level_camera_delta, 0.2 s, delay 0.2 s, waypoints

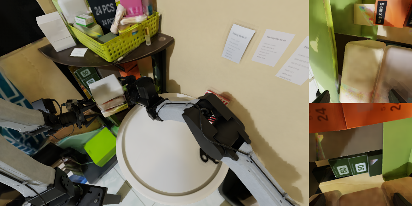R -188 480 448, -76 13 63, 2 98 -19, 82. L -316 525 348, 71 38 60, 24 -92 29, 72. Camera 567, -6 81 58, 100 7 0

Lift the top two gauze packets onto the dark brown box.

R484508487496498498499 L493490501504501502499
